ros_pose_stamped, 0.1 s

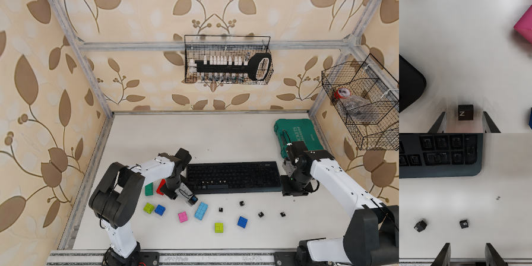R 220 -284 104, -1 0 -100, 0 -100 0, 36. L 258 165 19, -1 1 -100, -81 59 2, 36. Camera -123 52 905, 63 1 -78, 0 -100 -1
right_pose: {position: {x: 0.2205, y: -0.2842, z: 0.1036}, orientation: {x: -1.000, y: 0.002, z: 0.003, w: 0.002}}
right_gripper: {position: 0.0356}
left_pose: {position: {x: 0.2578, y: 0.1647, z: 0.0192}, orientation: {x: 0.452, y: -0.892, z: -0.008, w: 0.003}}
left_gripper: {position: 0.0364}

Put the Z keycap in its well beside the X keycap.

right_pose: {position: {x: 0.2205, y: -0.2842, z: 0.1037}, orientation: {x: -1.000, y: 0.002, z: 0.003, w: 0.002}}
right_gripper: {position: 0.0361}
left_pose: {position: {x: 0.2563, y: 0.1648, z: 0.0182}, orientation: {x: 0.455, y: -0.890, z: -0.009, w: 0.006}}
left_gripper: {position: 0.0316}
